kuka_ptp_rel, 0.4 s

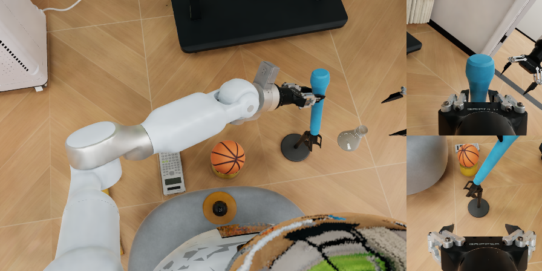R joints -17 22 -45 43 34 36 -78, 383 -524 308, 5 57 -82, 100 -8 0, 101. L joints 12 -83 58 -70 -83 18 3, 467 -323 357, 17 -86 -48, -78 -41 47, 39. Camera 75 57 1244, 33 -4 -94, -12 -99 0

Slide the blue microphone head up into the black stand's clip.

R: GRIP(101.3)
L: PTP_REL {A1 2.07, A2 -0.36, A3 1.36, A4 0.59, A5 1.48, A6 -2.32, A7 -0.04}
L: GRIP(0.0)
